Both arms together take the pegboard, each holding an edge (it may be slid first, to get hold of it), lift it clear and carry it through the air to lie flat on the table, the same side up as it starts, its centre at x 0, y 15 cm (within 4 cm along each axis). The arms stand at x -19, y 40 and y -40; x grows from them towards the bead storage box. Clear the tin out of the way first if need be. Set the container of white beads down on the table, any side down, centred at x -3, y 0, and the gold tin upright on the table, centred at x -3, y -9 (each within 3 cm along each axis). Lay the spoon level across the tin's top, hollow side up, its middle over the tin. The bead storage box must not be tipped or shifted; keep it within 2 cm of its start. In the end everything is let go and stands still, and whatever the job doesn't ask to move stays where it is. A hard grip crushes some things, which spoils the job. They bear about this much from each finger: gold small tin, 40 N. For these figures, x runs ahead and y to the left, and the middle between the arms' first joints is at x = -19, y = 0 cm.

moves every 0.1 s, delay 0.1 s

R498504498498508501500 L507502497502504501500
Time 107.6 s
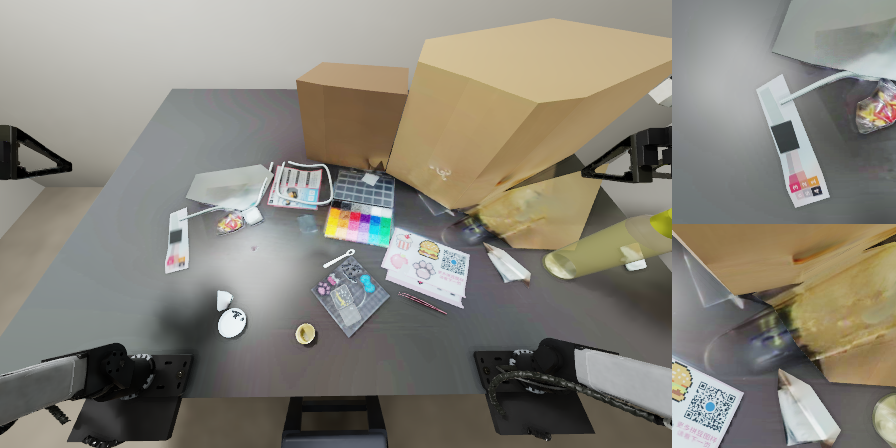C561 R614563309499587549600498506093 L392558308495585553600505502093

R496508495496517502500 L514504494504509502500
R484514492494520503500 L524511487504513501495
R473516490493521504500 L530512483504516501495
R468517488493521504500 L534515482503517501500
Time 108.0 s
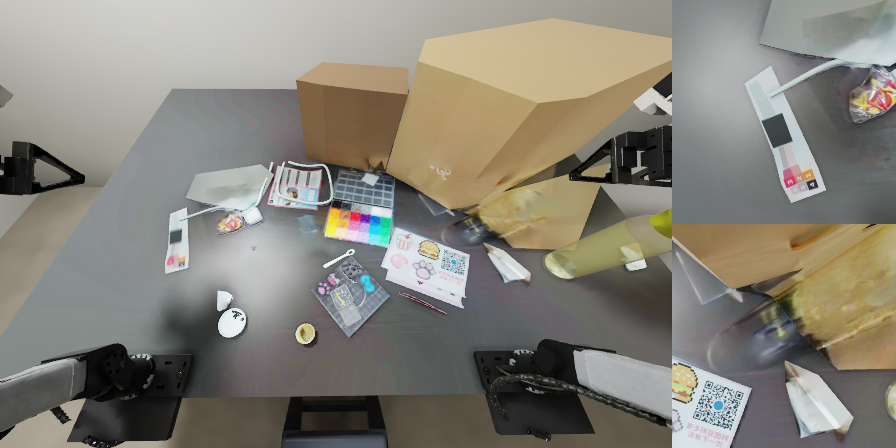C561 R608568308502590543600501494093 L397563304498585552600506493089

R467516487493522504500 L534516484502517500500
R468516487493521503500 L532517485502516500500
R468517487492521503500 L530517486502516499500
R477515490493518502500 L524512490502512499500
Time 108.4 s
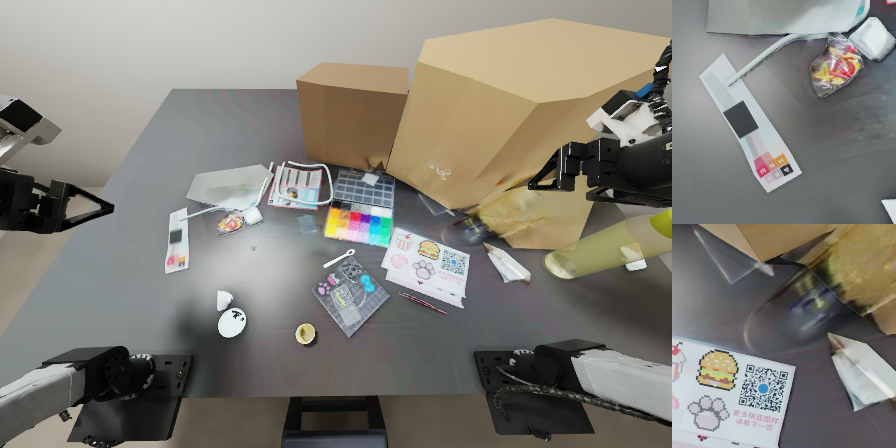C561 R595572305504593537598503481093 L408570298506586551597507476089

R477517491492517502500 L525511490502512499495
R474517490492517502500 L528513489502513499495
R466519489491516502500 L531517486502514499500
R474516491493513501500 L523512489502510499500
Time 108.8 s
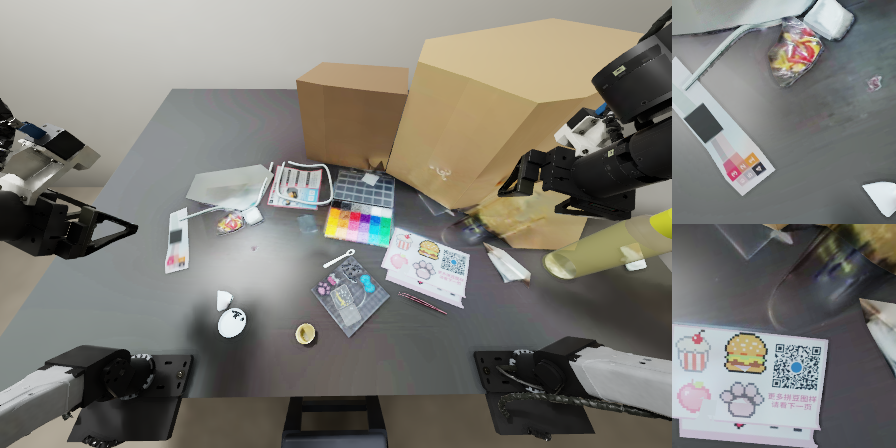C561 R584577303505596529595505469093 L417576293514586549592507461084

R475516491493514501500 L522511490502509498500
R474516490492515502500 L525513491502510498500
R467519489491514502500 L530518487502513499500
R475515491493512502500 L523512490502509499500
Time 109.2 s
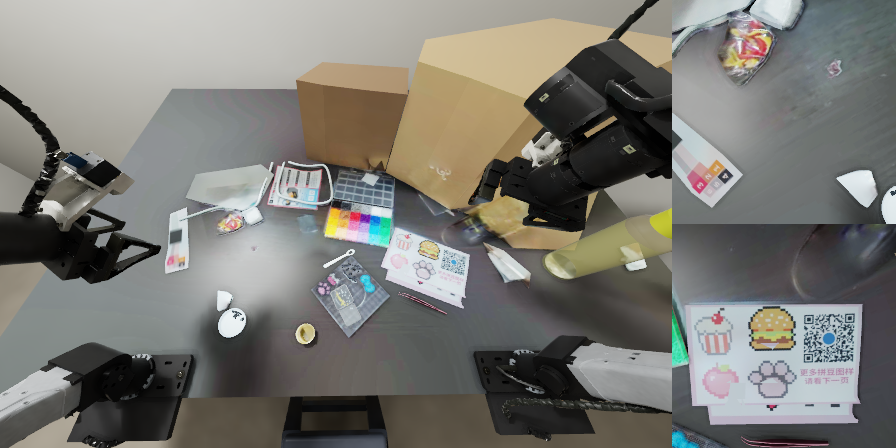C561 R574583301506598521591503460093 L426582288522586546585506448084

R473514490493512503500 L523511491502508499495
R470513490493513505500 L526512491502509498495
R462517489491513506500 L531518487502512498500
R469513493492511505500 L523512491502508498500
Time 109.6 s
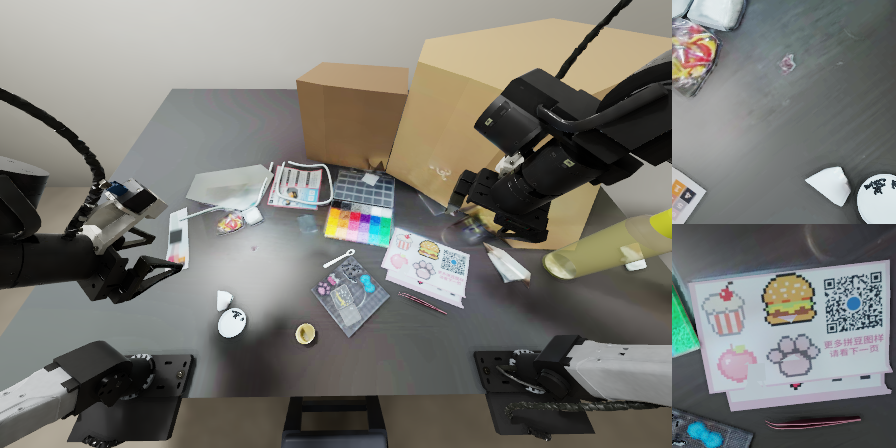C561 R565589298505599513587502451093 L435588283528587541576506436080

R468512493493511506495 L524510492502508498500
R465511493493512507495 L528511492503510497500
R459514491492512508500 L533517487502513498500
R468511493493509506500 L524512491501509498500
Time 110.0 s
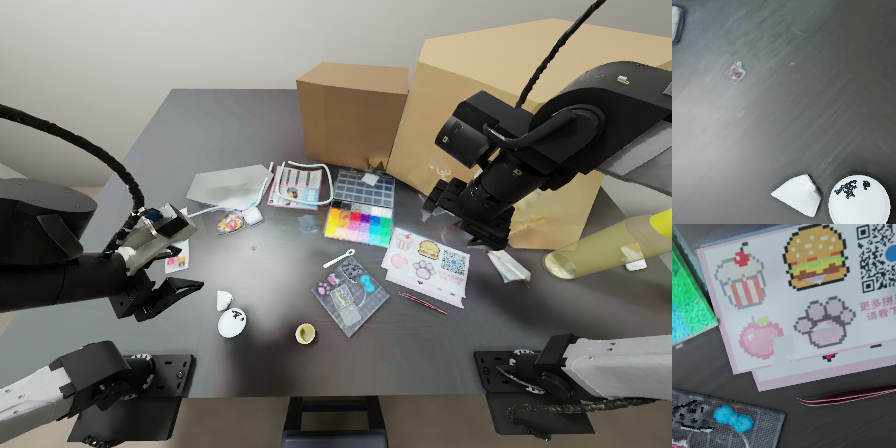C561 R555594296501600506582502443089 L444593278534587537567506426080

R468512493492510507500 L525510492501509497495
R466511492492510508500 L529512491501510497495
R459515491491511509500 L535518485501514498500
R457518490490511510494 L537520483500515498500
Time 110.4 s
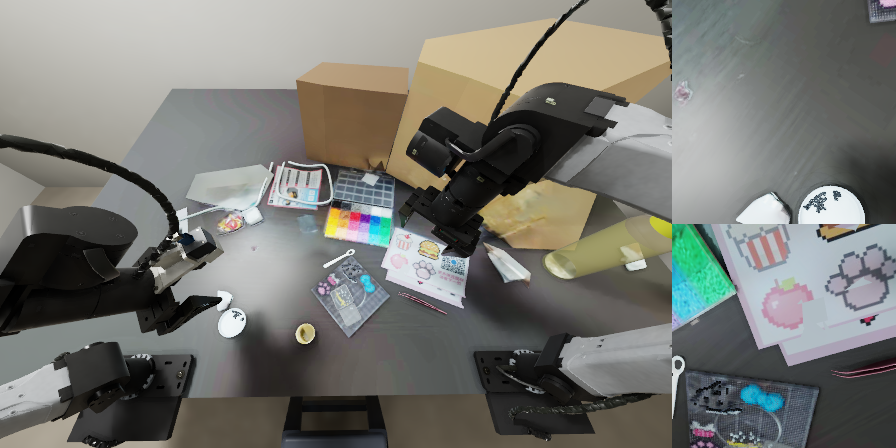C561 R545600295495600499576503436089 L453598273539587531555506417075

R457518491489511511494 L538518484501514497500
R459518492489511512500 L538517484501514496500
R470516490490509508500 L538518483501515496495
R481514488491506504500 L536517484501514496495
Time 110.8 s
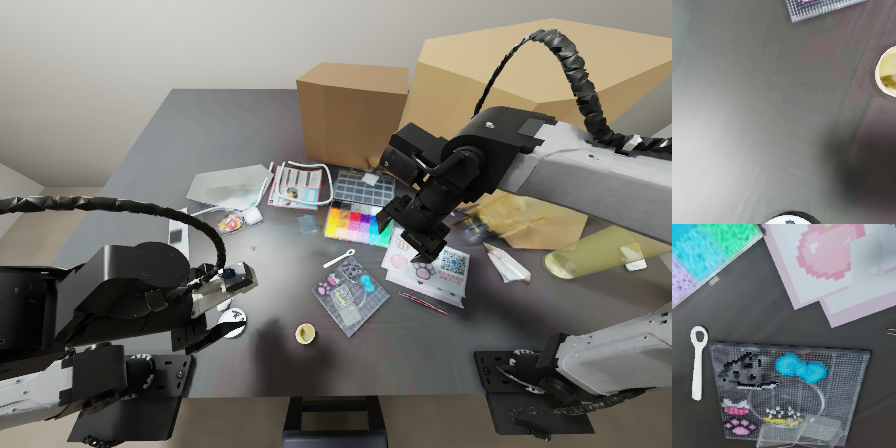C561 R534605293484598492569505428083 L464606266543587523539505408073

R491512486492503500500 L533514486501513497500
R496511487493502498500 L529510488501512496500
R499509489494501498500 L522509488500510498500
R500507491495501498500 L515509487499509499500
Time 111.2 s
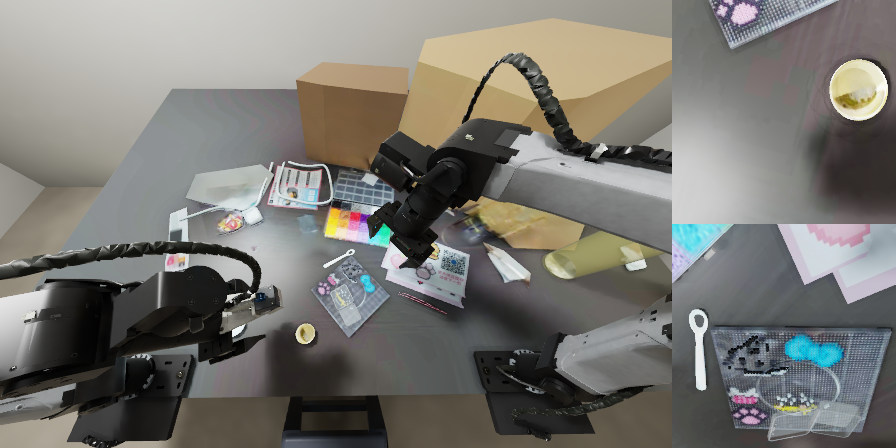C561 R531608291483598489567503426083 L472611262545587519529506404071

R501505493496500498500 L510509487498508500500
R501504493496500498500 L507509488498507501500
R501504493496500498500 L505508489498506501500
R501504493496500498500 L505507489498506501500
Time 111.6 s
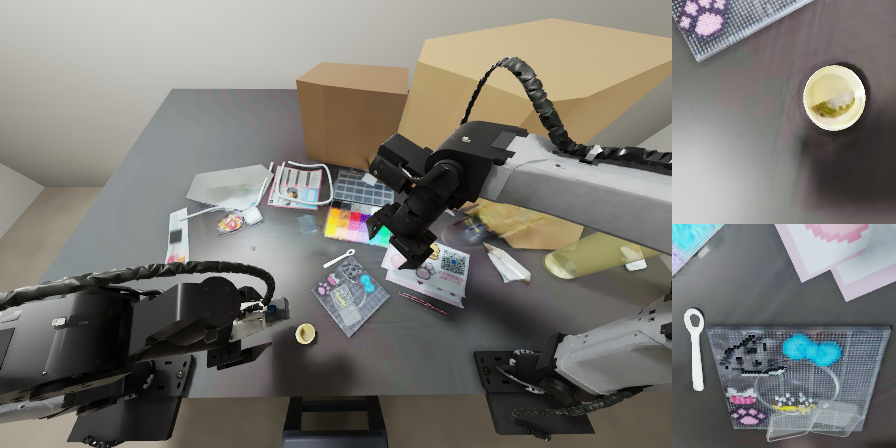C561 R531608291483598488567503426083 L474614258545588515523505403071

R502503494497500498500 L504507489498505501500
R502502495497500498500 L504507490498505501500
R502501496 L503507491498505501500
R502500498 L502505493498504501500
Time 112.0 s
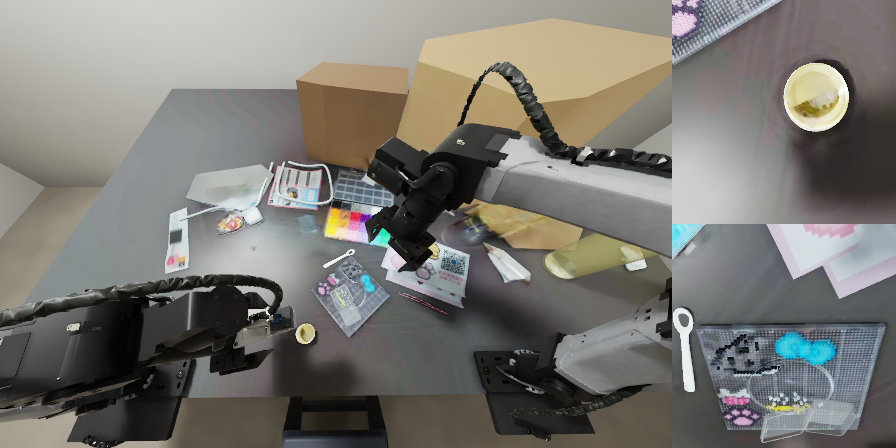C561 R531609290484598485567500426083 L475616256544589513520505402071

L501503494498503500500
L501502495498503500500
R499498501 L501501495
R499498501 L501501495
